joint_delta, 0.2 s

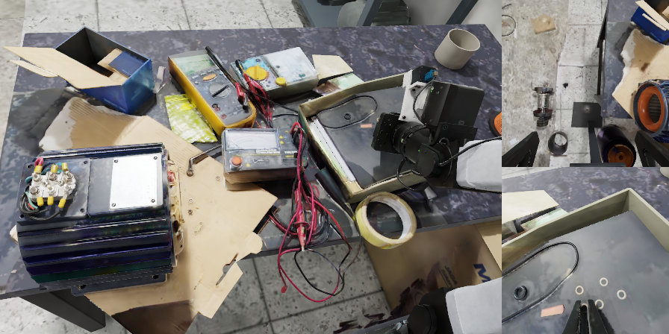R joints -19 90 30 21 -1 3, 363 -421 49, 74 -23 -63, -34 -94 -5, 8. L joints 12 77 97 -83 6 11, 278 342 303, 47 -1 -89, -1 -100 0, 95. Camera 37 7 555, 47 -24 -85, -26 -96 13

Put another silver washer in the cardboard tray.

R496507515497489495499
